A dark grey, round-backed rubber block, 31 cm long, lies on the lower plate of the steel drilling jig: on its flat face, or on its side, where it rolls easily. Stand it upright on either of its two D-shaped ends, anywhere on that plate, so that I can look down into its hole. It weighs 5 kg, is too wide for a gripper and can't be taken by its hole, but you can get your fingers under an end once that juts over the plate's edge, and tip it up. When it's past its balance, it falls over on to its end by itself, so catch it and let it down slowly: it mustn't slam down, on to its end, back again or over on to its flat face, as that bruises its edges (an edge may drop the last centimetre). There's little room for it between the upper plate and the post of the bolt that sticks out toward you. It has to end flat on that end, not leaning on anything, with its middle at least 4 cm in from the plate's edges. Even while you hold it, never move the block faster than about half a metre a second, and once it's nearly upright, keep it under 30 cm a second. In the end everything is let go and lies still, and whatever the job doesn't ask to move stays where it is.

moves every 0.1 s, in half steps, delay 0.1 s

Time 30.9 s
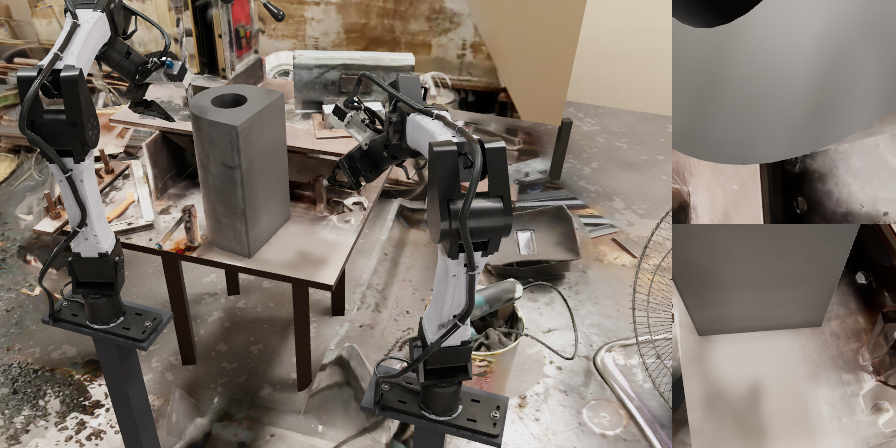C535 R507656514439562550559494580082 L424638556559575529469554422081

R523492483504496499500 L477474475496482499500
R516492484504494499500 L482474479498484499500
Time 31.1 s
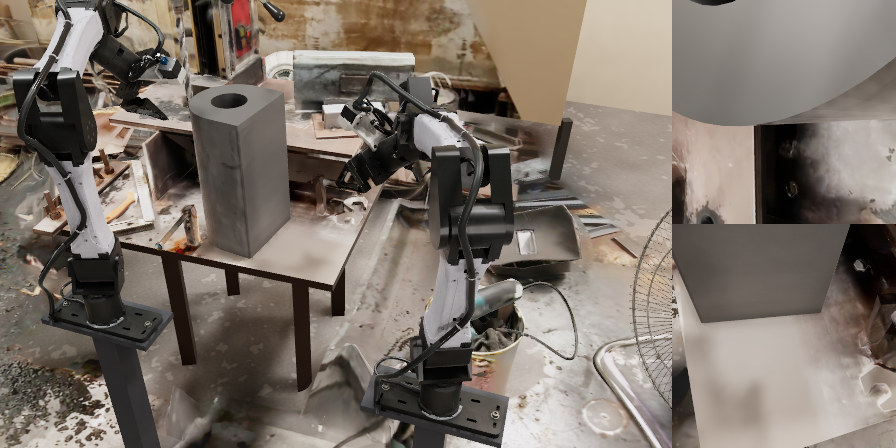C535 R510655512439561551560493580082 L422636555558576531473553420081

R516498484503494499500 L481476481499486497500
R518498485 L482472479501484498500
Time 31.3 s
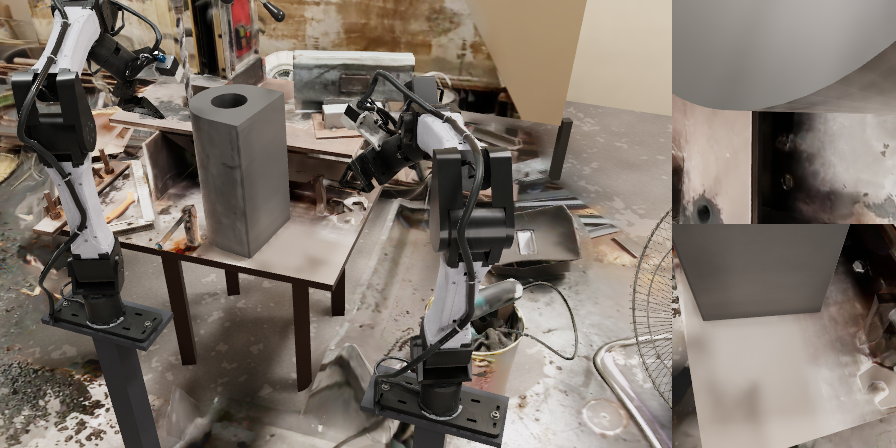C535 R512654510439561550559493580082 L420636554557576532476553419081

R515496488 L484472478501486498500
R512496489 L488472479501488498500
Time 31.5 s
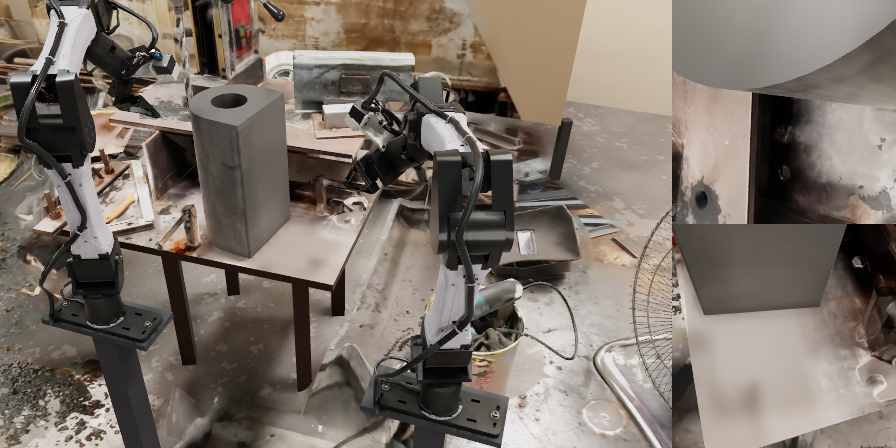C535 R513654509439561550559493581082 L419634554556576534478553418081

R512498489 L488476481501488498500
R512498489 L489478482501490498500
